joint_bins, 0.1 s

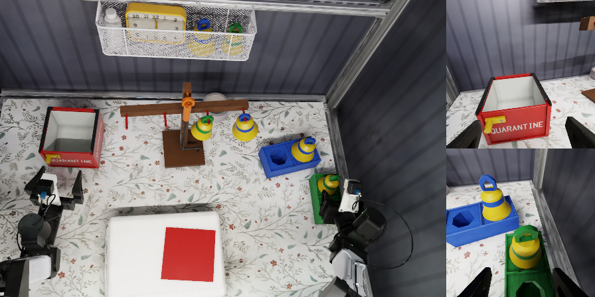R joints -41 84 36 14 -31 -17, 351 -486 127, 88 -7 -47, -10 -99 -3, 67. L joints 2 97 22 75 10 6, 415 289 159, 99 -13 0, -13 -99 -7, 92. Camera 2 -2 1205, 42 -13 -90, -6 -99 12

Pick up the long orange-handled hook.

138 121 127 128 135 134 186 128 128 128 128 128 128 255
